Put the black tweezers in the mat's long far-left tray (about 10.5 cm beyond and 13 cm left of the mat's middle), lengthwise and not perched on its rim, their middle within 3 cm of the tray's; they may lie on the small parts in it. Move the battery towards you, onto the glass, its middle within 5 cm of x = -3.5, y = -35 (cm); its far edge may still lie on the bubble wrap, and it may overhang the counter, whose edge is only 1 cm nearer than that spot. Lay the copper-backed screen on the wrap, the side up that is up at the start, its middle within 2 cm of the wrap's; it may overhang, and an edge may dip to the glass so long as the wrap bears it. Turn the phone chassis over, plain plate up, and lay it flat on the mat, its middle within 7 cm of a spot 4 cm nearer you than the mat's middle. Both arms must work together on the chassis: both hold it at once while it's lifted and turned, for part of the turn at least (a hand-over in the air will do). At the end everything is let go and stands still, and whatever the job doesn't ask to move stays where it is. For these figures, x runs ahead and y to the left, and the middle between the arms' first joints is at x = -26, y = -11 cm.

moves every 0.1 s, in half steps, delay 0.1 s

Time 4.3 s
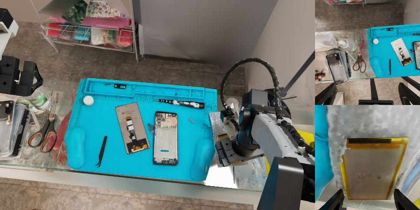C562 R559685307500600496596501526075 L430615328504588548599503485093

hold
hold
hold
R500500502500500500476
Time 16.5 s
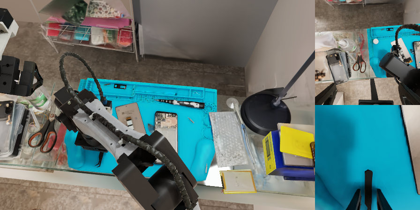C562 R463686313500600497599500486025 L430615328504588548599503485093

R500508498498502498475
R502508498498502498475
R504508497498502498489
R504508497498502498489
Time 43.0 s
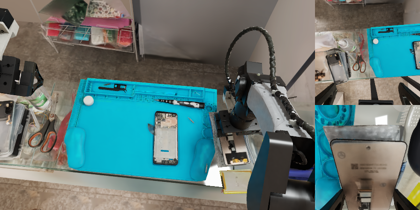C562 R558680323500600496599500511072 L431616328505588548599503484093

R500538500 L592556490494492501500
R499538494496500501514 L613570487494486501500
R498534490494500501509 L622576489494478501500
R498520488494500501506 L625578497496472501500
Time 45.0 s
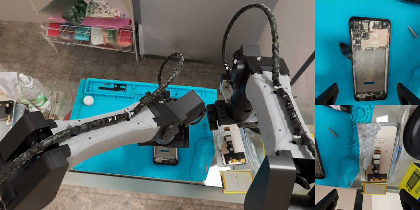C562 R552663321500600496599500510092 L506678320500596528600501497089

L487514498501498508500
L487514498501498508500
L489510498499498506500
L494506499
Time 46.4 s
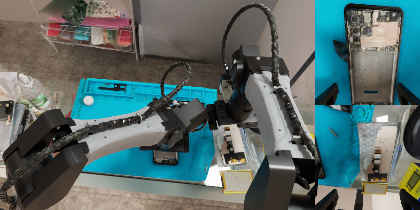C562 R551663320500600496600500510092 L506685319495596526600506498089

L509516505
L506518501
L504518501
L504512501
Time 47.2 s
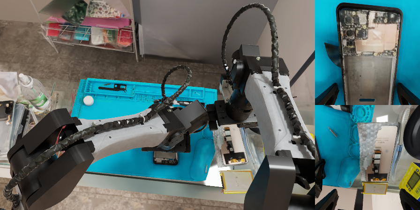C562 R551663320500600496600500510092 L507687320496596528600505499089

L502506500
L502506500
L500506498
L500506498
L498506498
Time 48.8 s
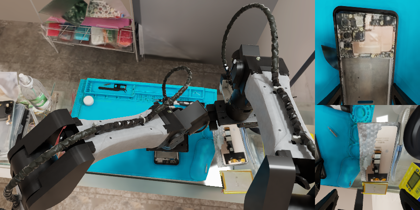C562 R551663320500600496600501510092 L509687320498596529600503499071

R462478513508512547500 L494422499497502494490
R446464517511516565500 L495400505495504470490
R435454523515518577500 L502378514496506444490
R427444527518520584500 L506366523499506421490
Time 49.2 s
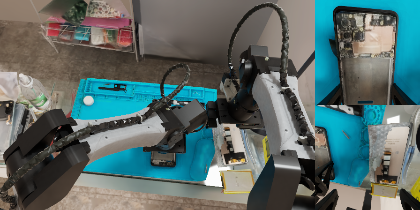C562 R548662321481598498598519505092 L505684318498597524600503498071

R424440529519522588500 L515368530501508409490
R422436530519522590500 L531374529502512404490
R422434530519522590500 L539376528504516402490
R422430530521524590500 L543370527507516399490
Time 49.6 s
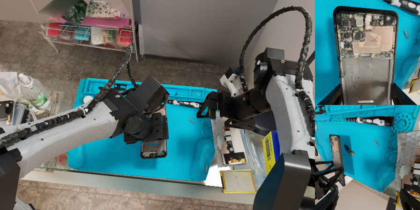C562 R539659323446584507584554496092 L499673321529594519595469503071

R426424533524524591500 L544360529510518395490
R431414534526526591500 L542350529512518394490
R436406539530526590500 L538342530514518394490
R440402541532526590500 L535334526516518392490
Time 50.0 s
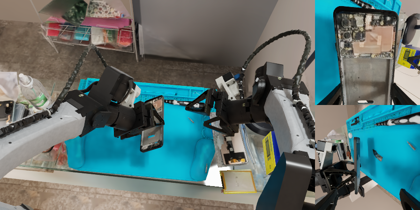C562 R527657324419556518555583488092 L499665324564576515576435507071

R442396542534524590500 L528330524518516391490
R447392544535518585500 L524330520519516397490
R447386546538516583500 L519328517522518405490
R451390533537512573500 L518340513527518422490
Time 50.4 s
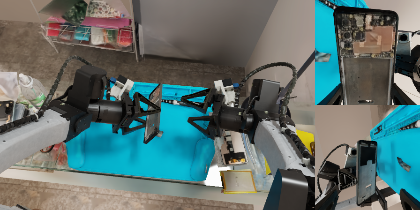C562 R520654328410528534524596484092 L499656327588544514543411514071

R452394516534508569500 L514360508530516438490
R458406501530504560500 L510388500527514457490
R461414486527500552500 L506408499528512471490
R468418477525498542500 L504420497527510479490
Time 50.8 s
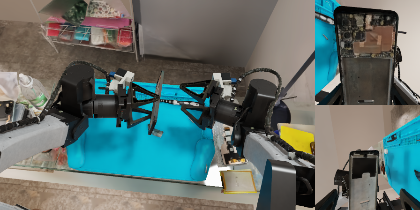C562 R517651334410512542508599488092 L501646329597522513520403512071

R475420474526496532500 L502430498526510483490
R484428476526496522500 L500436498524508486490
R491440483525498514500 L500438500524508486490
R498454490521498506500 L500444500522506488490
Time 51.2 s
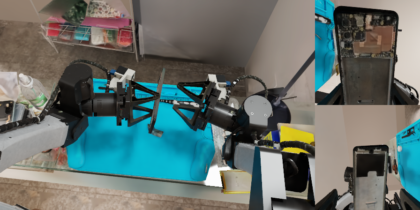C562 R513646332409497541494599492092 L501643329598518512517402510071

R499470492515500504500 L502450502521504490490
R499484494510500500500 L502460502515502493490
R499488496510500500500 L500468502511500496490
R500490498508500499500 L500484502506500497490
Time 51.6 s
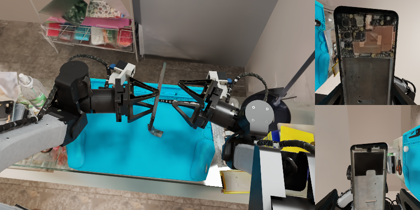C562 R513642331409494541491600496092 L502638329599513510513401502071

R500492498508500499500
L500506502
L500508502
L500508502
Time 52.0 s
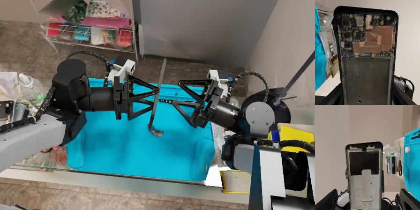C562 R513641331409492540492600500092 L502635329599511510512401499071

L500508502
L500508502
L500508502
L500508502
L500508502
L500506502
L500508502
L500506502
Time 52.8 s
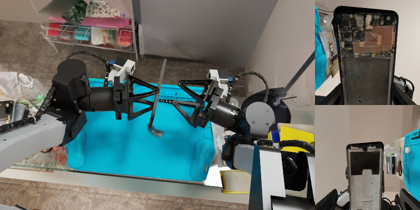C562 R513641331409492540492600500092 L502635329599512510512401500071

L500506502
hold
hold
hold
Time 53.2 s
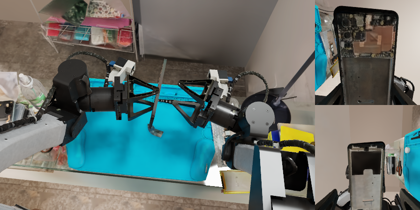C562 R513641331409493540492600500092 L502636329599512510512401500071

hold
R485498507
R472494515
R459490521502498500500
R456486530
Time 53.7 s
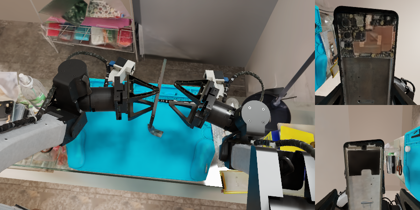C562 R510642331408493539492600498092 L502636329599512511512401500071

R465484532
R471488531
R486494527
R497496521
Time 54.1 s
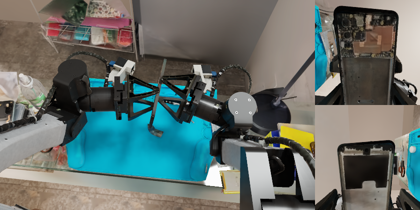C562 R504640333407493537492600500092 L502636329599512511512401500071

R503496518502504500464
R504496513502504502464
R504494511502502502481
R504496511502502500486 L500496498
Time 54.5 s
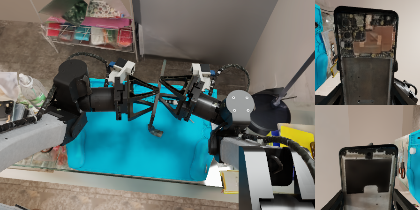C562 R503640335408493538492600499071 L502637329599513511512401502071

R504496510502502500486 L500496498
R503496508502502500486 L500494498
R503496508501504494490 L501496496501502494490
R503496506500502488490 L501496496500502488490
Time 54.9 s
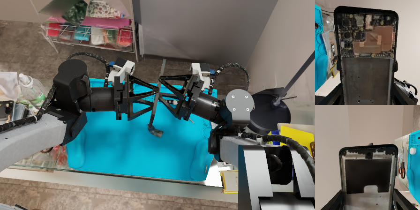C562 R502640335408493538492600499071 L502637330599512512512401502071

R503498504497502480490 L501496494499502480490
R502496502497504472490 L499494494499502472490
R504494499498504474490 L501490494500502474490
R504492497498504478490 L501488492500502478490
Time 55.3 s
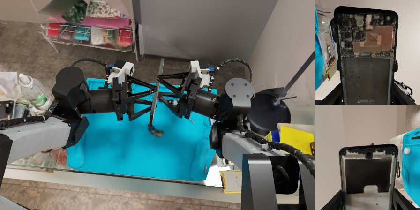C562 R502641336407502537501600497071 L501637330599504513503400504071

R504490497500504486490 L500488490502502486490
R503492495501502492490 L500490490502502489490
R504492497 L501492492503502493490
R504492497 L501492492
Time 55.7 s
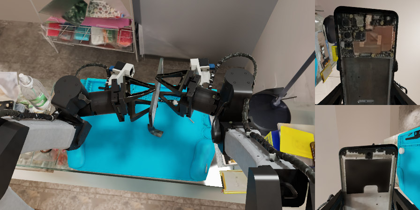C562 R503641336407509537508600496071 L501637331599498513497400505071

R504490497 L501490492
R504490497 L501490492
R504492499 L501492494
R504496499 L501496496
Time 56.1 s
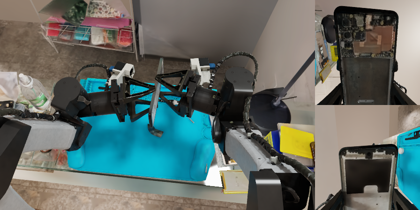C562 R503640336408510537509600497071 L501637330599496512496400504071

L501498496
hold
hold
hold
L502500498500502500517
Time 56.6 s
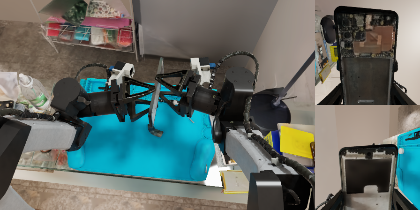C562 R503640336408510537510600498071 L501636330599496512495400503071

L502500498500502500517
L502502498500502500513
R495500493 L499510506494498503500
R490500490502494500490 L497514509493496505500
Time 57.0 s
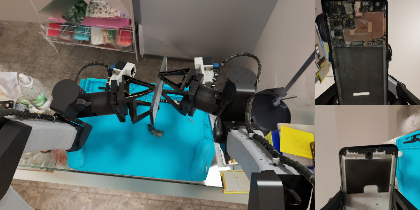C562 R504640337409510541509599496071 L502634328599493510493400500087

R490500490502494500490 L498514511493496505500
R492500489502494500490 L485514509495496509500
R495498493 L472510505498498511500
R490502491501494494490 L439506500504498522500
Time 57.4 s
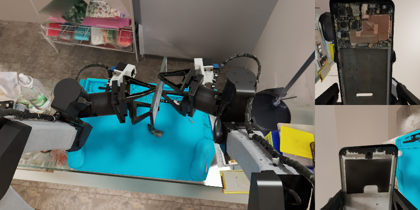C562 R504640337409510541509599496071 L501636329599496510496400503087

R486508492502496486490 L408502497508498533500
R478524490497496468490 L378498497510498547500
R468534491496496450490 L363502493508500559500
R462546492494496432490 L347508494504500568500
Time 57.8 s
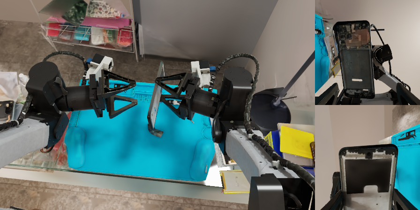C562 R502643335409518538517598495071 L488633331598508516509400495087

R463568486490496418490 L317506487503498579500
R468588479485498411490 L281490477507496590500
R475600474482500406490 L257476464509496598500
R481606475480502404490 L249474454507498602500
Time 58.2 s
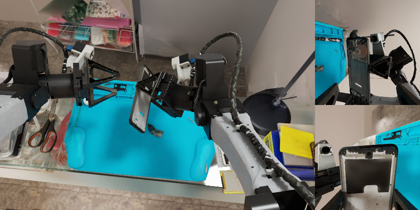C562 R494647334420548535550587497071 L476633338594525523528404492087

R486610480479502402490 L250474437504502605500
R491614481479504400490 L283478419495508592500
R495608483479504400490 L326482410491514579500
R499602482481506400490 L388494405483520556500
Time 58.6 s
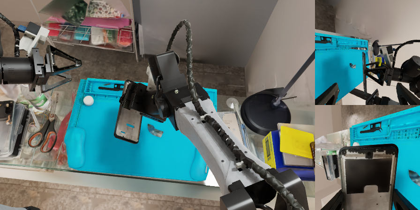C562 R486658332447579530582557495071 L449628343577552537559420488087

R503594481483506399490 L453510415479522530500
R515588481485506409490 L501524433475520510500
R527580481487508421490 L509520456480512503500
R540580483490510443490 L507512472486508500500
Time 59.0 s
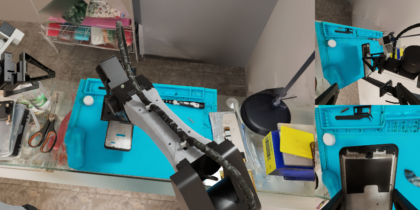C562 R479669330482595524598520497071 L438627335568566531572432486087

R541580489493510461490 L506508479488504500500
R535574494496510474490 L506506485489502498500
R529572493495508483490 L503502491493500497500
R523566494495508485490 L501502496
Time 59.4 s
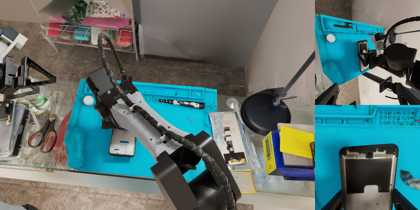C562 R481678329497597523600505495071 L438628333568568527572432487087

R519558495496506487490
R518542497496506489490
R519532495496506489490
R521528492496506489490
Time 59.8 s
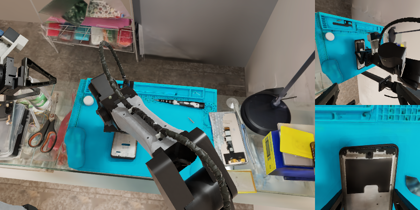C562 R481682329497597523600504494071 L438628332569568526572432488087

R521528490494506487490
R523528490494506487490
R523524490494506487490
R521522490494504489490
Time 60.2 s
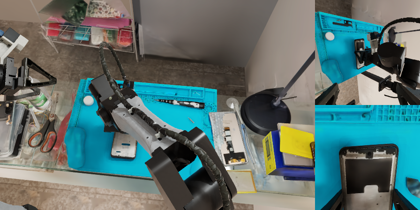C562 R481683329498597524600503493071 L439629332569568526572432488087

R515514491494502491490
R509508492497502494490
R505504495
hold
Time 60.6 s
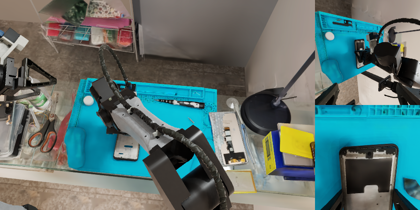C562 R483685328502597522600499492071 L439629332569568526572431488087

hold
hold
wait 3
R500500500498498500515
R500500500498498500515
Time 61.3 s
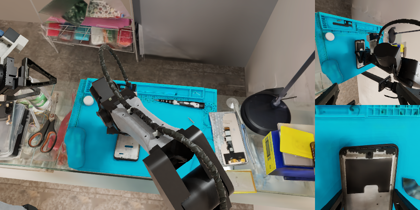C562 R483685328503597522600499491071 L438629332569568526572431488087

R500500498498498500512
hold
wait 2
R496490501
R496480501
